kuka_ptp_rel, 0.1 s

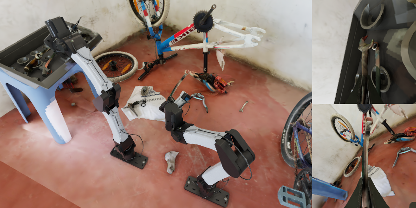R joints 66 74 39 29 42 44, 256 92 255, 91 41 -8, 27 -72 -64, 13. L joints 75 105 149 -68 5 68, 127 631 491, 31 86 -39, 26 -48 -84, 11. Camera -431 -162 983, 62 30 -72, 43 -90 -1

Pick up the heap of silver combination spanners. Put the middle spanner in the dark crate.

R: GRIP(0.0)
L: PTP_REL {A1 -0.21, A2 0.43, A3 1.02, A4 -0.71, A5 -0.20, A6 -0.08}
L: GRIP(44.6)
